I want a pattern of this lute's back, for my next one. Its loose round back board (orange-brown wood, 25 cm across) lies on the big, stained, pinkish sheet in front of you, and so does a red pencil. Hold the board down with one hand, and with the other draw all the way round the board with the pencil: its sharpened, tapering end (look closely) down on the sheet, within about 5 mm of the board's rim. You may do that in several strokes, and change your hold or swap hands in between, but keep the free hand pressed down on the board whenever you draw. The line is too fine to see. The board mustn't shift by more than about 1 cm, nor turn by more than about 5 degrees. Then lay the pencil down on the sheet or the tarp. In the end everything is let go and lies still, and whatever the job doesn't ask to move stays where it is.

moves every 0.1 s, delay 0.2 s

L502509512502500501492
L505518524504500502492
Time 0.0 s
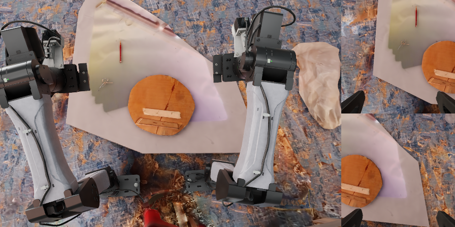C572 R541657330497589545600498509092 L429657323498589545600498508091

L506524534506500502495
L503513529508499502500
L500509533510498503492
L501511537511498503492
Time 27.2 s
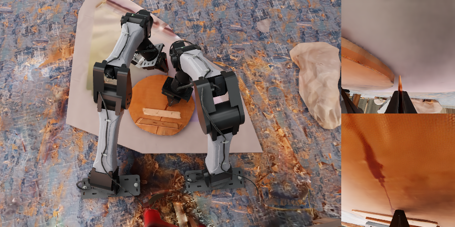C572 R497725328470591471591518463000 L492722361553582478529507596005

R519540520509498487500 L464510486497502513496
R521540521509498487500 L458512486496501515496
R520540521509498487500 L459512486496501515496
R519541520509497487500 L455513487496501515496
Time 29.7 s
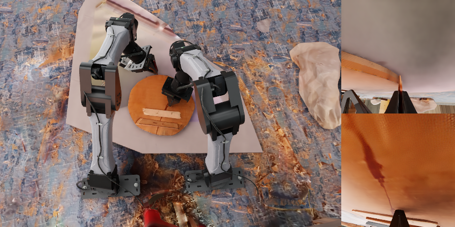C572 R497725328470591470591518463000 L480722361556582485522503598005

R520541519509497486500 L466507488499490507496
R520541519509497486500 L467507486498489507496
R519541520509497486500 L467507483498489507496
R520541520509497486500 L467507481497489507496
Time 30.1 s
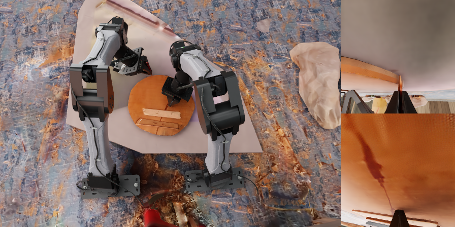C572 R497725328470591470591518463000 L475722360559580492512501599005

R520541520509497486500 L468508480497490507496
R520541520509497486500 L470508480497490507496
R520541520509497486500 L472508478497490507496
R520541520509497486500 L472508478497490507496
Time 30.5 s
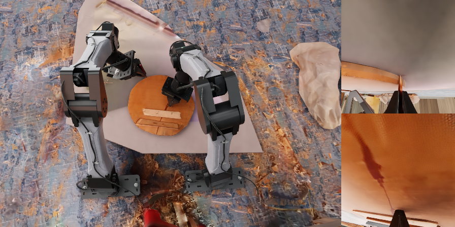C572 R497725328470591470591518463000 L470722358561579499503500600005

R520541520509497486500 L474508476497490507496
R520541520510497486500 L475508475497490507496
R520541520510497486500 L476508473496490507496
R520541520510497486500 L478509471495490506496
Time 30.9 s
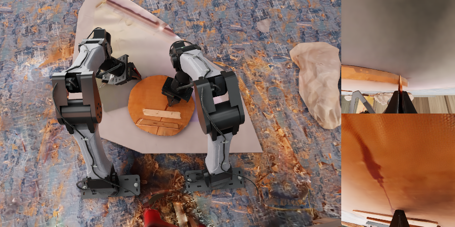C572 R497725328470591470591518463000 L464722354561579507493497600005

R519540522510497487500 L478510470495490507496
R519540522510497487500 L478511468494490508496
R519540522510497487500 L478511465493490508496
R520541521510497486500 L478512466493490508496
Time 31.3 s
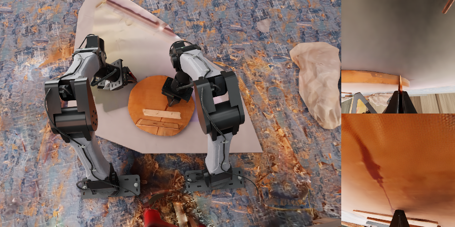C572 R497725327470591470591518462000 L460722350560579514484495599005

R520541521510497486500 L481512466493491507496
R519541521510497486500 L484512465494491507496
R519541521510497487500 L486512464494491506496
R519541521510497487500 L488512463493490506496
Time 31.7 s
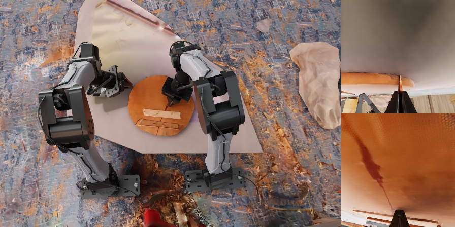C572 R497725327470591470591518462000 L457722344558579519477493597005

R519541522510497487500 L490512464493490505496
R519540522510497487500 L491512464493490505496
R519540522510497487500 L492513464493490506496
R519541521510497486500 L493514462492490506496
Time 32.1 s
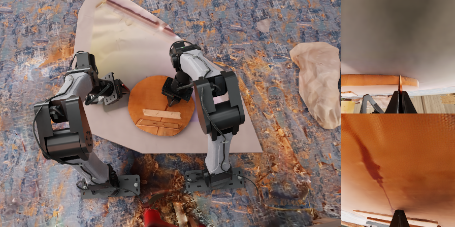C572 R497725327470591470591518462000 L455722339556580524470492595005

R519541521510497486500 L493515460491490506496
R520541521510497486500 L493516460491490507496
R520541521510497487500 L493517465490492506496
R520541521510497486500 L494517466489495506496
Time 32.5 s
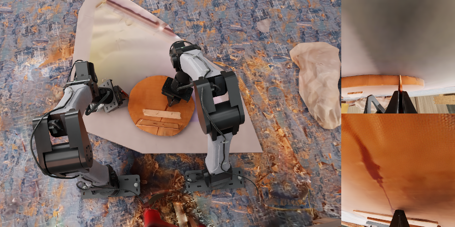C572 R497725327470591470591518462000 L455722333552580529463490592005

R519541522510497487500 L494517468489497506496
R519540522510497487500 L495518465488498506496
R519541522510497487500 L495518463488499506496
R519541521510497486500 L495518463487499506496
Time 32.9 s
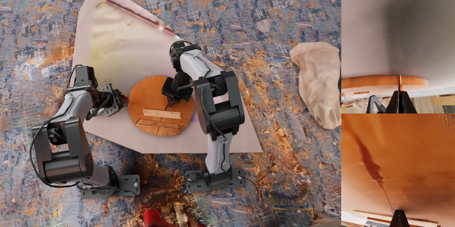C572 R497725327470591470591518462000 L455722331551581530461490592005

R520541521510497486500 L496519461486500506496
R520541521510497486500 L496519459486500506496
R519541521510497486500 L496519460486500506496
R519541521510497487500 L496519461486500506496
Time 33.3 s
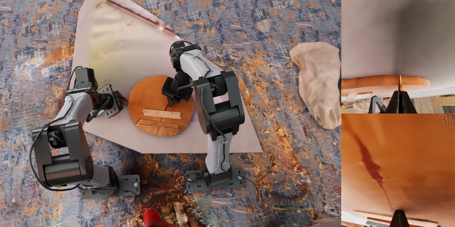C572 R497725327470591470591518462000 L455722330550581530461490592005

R519541521510497487500 L496519464486500505496
R519541522510497487500 L496519464486500505496
R519540522510497487500 L496519464486500505496
R519540522510497487500 L496518464486500505496
R519541521510497486500 L496519464486500505496
R519541521510497486500 L496519464486500505496
R520541521510497486500 L496519464486500505496
R520541521510497487500 L493506474490500504496
R519541521510497487500 L491494483495500503496
R519541522510497487500 L491493484495500503496
R514530512506497490500 L490481496502500502496
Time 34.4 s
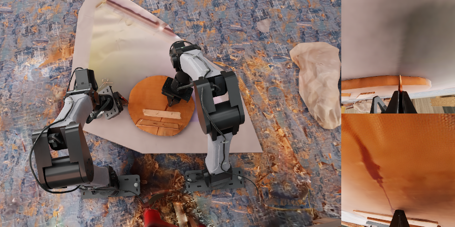C572 R497725327470591470591518462000 L455722327550582528461493592005

R510520501501498493500 L488468510509500502496
R503507499500499497500 L495463518512505508496
R497495500500500501500 L505459522514512515496
R497481501 L515465520513515519496
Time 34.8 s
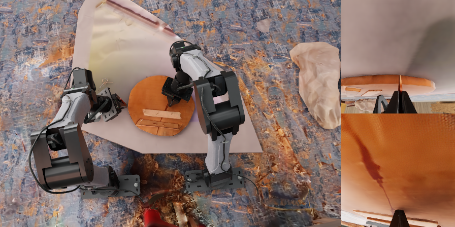C572 R497725327470590470591518462000 L454718328549583526462493592005

R498466502501500502500 L520472517512517522496
R498465503 L510480512510511518496
R504459507509499508514 L509481515511511519496
R512456507515498513507 L511480518511512520496
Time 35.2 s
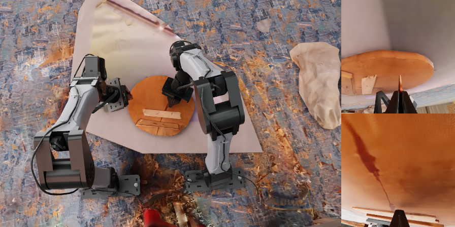C572 R497722327470590468591517462001 L463714331541588523480484597005

R525461509520497517507 L517478523513515522496
R535472510522496517500 L520479524513516523496
R525485508517494513500 L508487518510510518496
R524492514521492512505 L507488518510510518496
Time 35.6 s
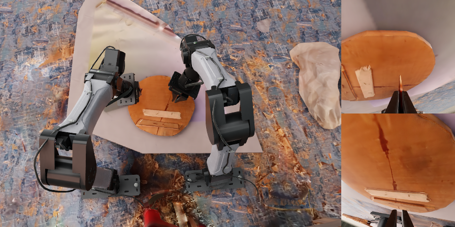C572 R507713327459589480587531462010 L472710335530592524500475597005

R526493519526491512505 L510486520510511520496
R520491517525492511500 L507485520510509516496
R526489522529493509505 L512483521511511517496
R528489524532492509505 L512484521512512519496
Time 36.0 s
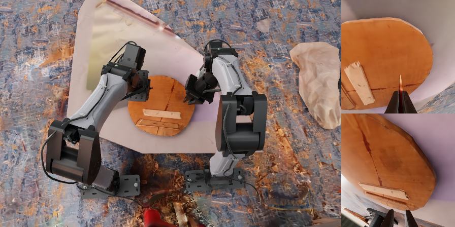C572 R516714327452587489584542467015 L479709338520595525515472595005

R520490520527492507500 L507485520511509516496
R526490523529493505505 L513485521512512517496
R529490524533492504505 L513486523512512519496
R536490523536492503507 L519486528514514521496
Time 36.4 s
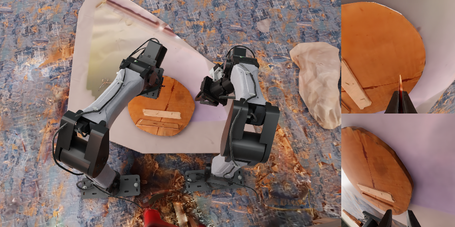C572 R524714329448585501583551475021 L485708340511595528528470591005

R543489525538493501505 L524486528514516522496
R541488527540491498508 L522487527515516523496
R540488527540490496505 L521487529516516523496
R541487526541491493507 L521489529516516524496
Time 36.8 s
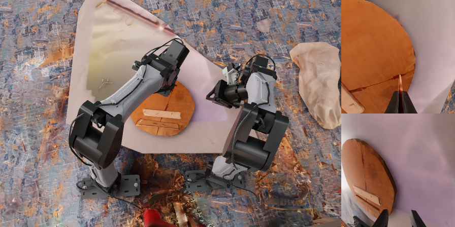C572 R537715330445581520581557488031 L495709345500594534548470583005

R542487526540491491505 L522490530517516524496
R543487526540492488507 L523490531517515524496
R543486527539492486500 L523490531518515523496
R544487526538492484500 L526489533519515523496
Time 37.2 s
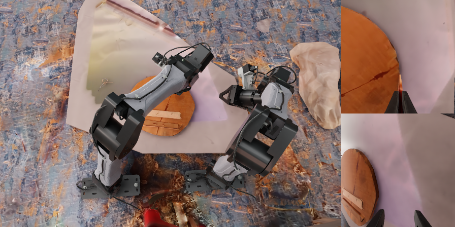C572 R551715333449575542584553507040 L507712350487588545569476568005

R544488525537493482500 L527488534520515522496
R544490524535493481500 L530488536521514522496
R544492523533494480500 L531488537522514521496
R546491523532494478500 L531491536523514520496
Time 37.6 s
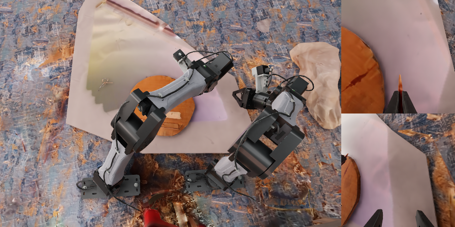C572 R564715336457569559590539520041 L518716355478579557584486553005

R544490522530495478500 L528493534523513519496
R534489520525495481500 L520488530520509514496
R529489519522495482500 L513489527520507512496
R526488517521495483500 L508488524519506509496
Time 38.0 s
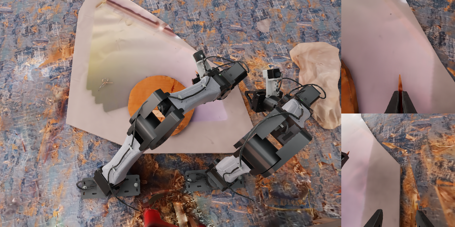C572 R574716338466563569594523525041 L526722358474569567592496539005

R527489515519497484500 L505491521519505508496
R525489513518497485500 L502498516516504509496
R520489513516497486500 L502498514514503507496
R515489512513497489500 L501495513512501505496
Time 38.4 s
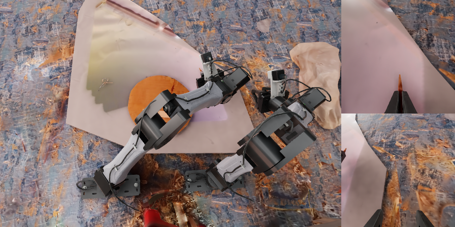C572 R580716339472559576595510528041 L528725361475560576595500532005

R511489511511497491500 L500492512511500502496
R509489510510497492500 L499492511510499501496
R508489509509497493500 L498495509509499501496
R508489508509497493500 L498498508508498501496
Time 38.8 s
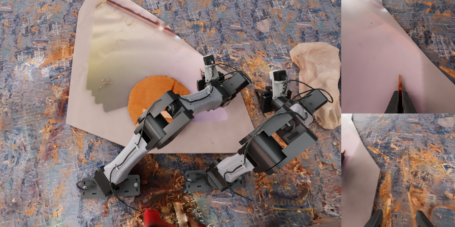C572 R581715340473557577596506529041 L529727362475557579595501530005

R507490507508498494500 L497499507507498501496
R506492506506499495500 L497499507506499502496
R504495504504499497500 L497499506505499501496
R502497502 L497499505505499501496
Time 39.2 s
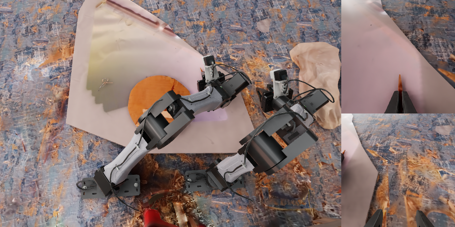C572 R583713342474554580595499531041 L529727363475554580595500530005

L496499505504499501496
L496499505504499502496
L496499504504499502496
L497499504503499501496
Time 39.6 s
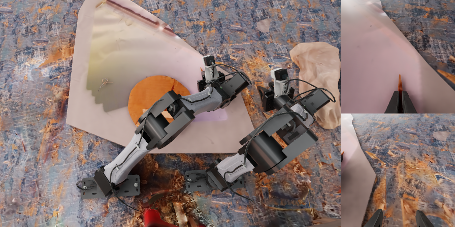C572 R583713342474553581595498532041 L529727363475553581595499530005

L497499502
L498499502
hold
hold
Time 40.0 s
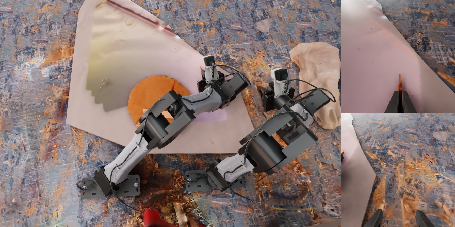C572 R583713342474553581595498532041 L529727364474551582595499531005

hold
L500499500500500500522
R500500500 L500499500500500500522
R498500501 L500484499500500500523
R497500501 L500469499500500500508
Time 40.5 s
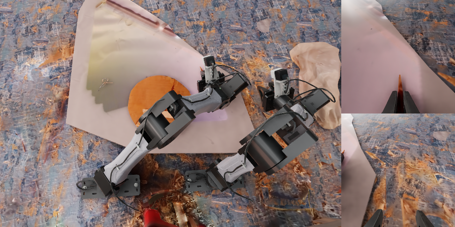C572 R583713342474553581595498532041 L529727364474551582595499531027

R497500502 L500462500
R494500503498500499500 L497453497492500497496
R492501503 L494445495485500493500
R489501504 L487445489481499489493
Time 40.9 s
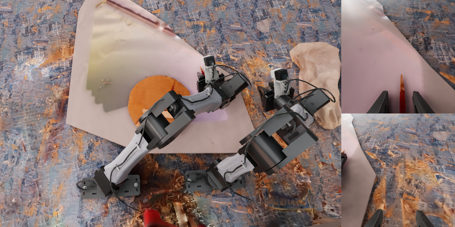C572 R583713342474553581595498532041 L528727363472552581595504530032

R486501505497500499500 L477448483479497485495
R483501505496501498500 L470459477477495484492
R482501505496501497500 L470470473476495483494
R480499505497502496500 L470479469475494483493
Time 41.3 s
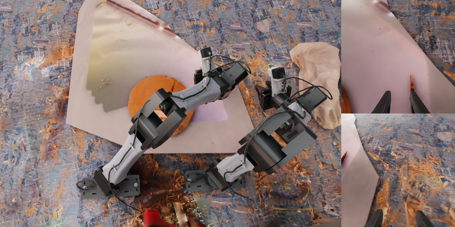C572 R579714344471554579594500534041 L521717361476572565595504531021

R480497506497502496500 L471484467475494483495
R478497508497502496500 L472483466476493482493
R477497510498503495500 L474481467477492480495
R474498510498503495500 L475479467478491479495
